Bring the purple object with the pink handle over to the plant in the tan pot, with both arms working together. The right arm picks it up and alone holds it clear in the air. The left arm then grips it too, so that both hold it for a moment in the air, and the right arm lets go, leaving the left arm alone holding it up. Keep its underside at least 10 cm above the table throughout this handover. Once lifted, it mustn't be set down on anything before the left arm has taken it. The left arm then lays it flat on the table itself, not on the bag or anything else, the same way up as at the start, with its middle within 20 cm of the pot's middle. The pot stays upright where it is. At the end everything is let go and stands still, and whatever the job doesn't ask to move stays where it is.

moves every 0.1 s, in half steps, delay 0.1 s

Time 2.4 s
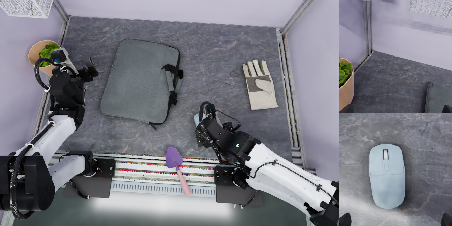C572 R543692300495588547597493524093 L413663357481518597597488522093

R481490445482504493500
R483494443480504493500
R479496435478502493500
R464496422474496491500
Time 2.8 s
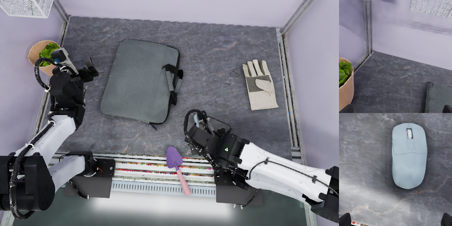C572 R536692290496593537595492529093 L413663357481518597597488522093

R475494439478500493500
R477494439478502493500
R475496433476500493500
R464496420474494491500
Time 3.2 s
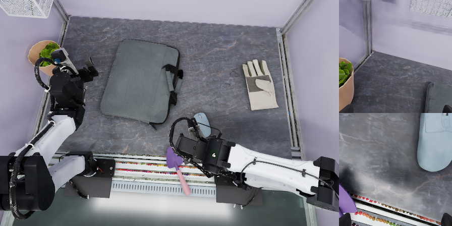C572 R529692281496596527594494533093 L413663357481518597597488522093

R475496437478498493500
R479496441478498493500
R483496443480500491500
R479496441480496491500
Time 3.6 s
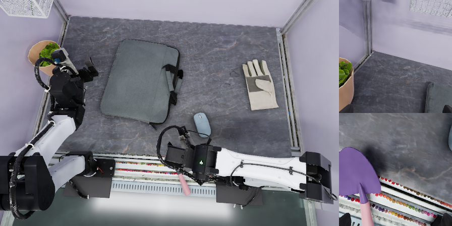C572 R522692272497599516593497537093 L413663357481518597597488522093

R481498447482496491500
R490496456484498493500
R496496464486500491500
R500496468488500491500
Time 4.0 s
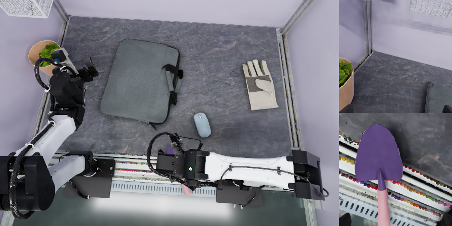C572 R516693265497600508591499541093 L413663357481518597597488522093

R503496474492500492500
R505496476492498492500
R503496478494498492500
R501496480494498492500
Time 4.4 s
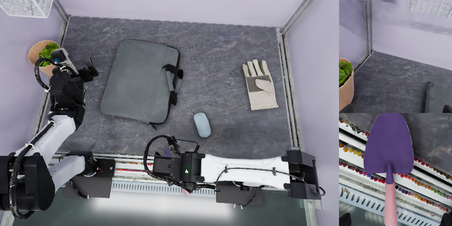C572 R515693262498600504591501541093 L413663357481518597597488522093

R503498480494498492500
R507496486496500492500
R508494490498500492500
R510494494498500494500
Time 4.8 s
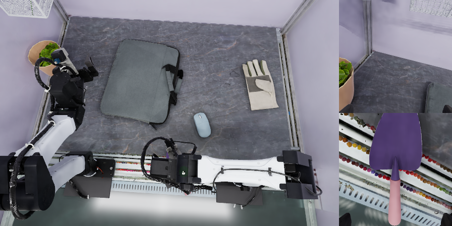C572 R513694260499600501591501542093 L413663357481518597597488522093

R512494493498500494500
R514494495500500494500
R514494495500500494500
R512494495500500494500
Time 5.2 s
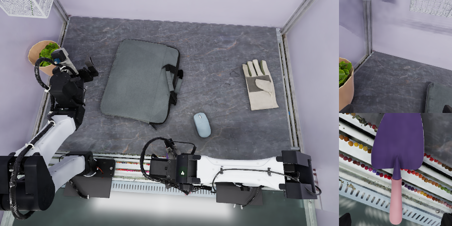C572 R513694259499600500591501542093 L413663357481518597597488522093

R508496498
R506496500
hold
hold
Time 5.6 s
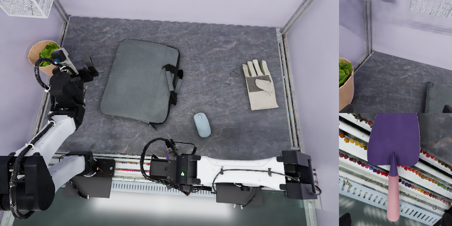C572 R514693259501600500591499542093 L413663357481518597597488522093

hold
hold
hold
R496520498502500502460
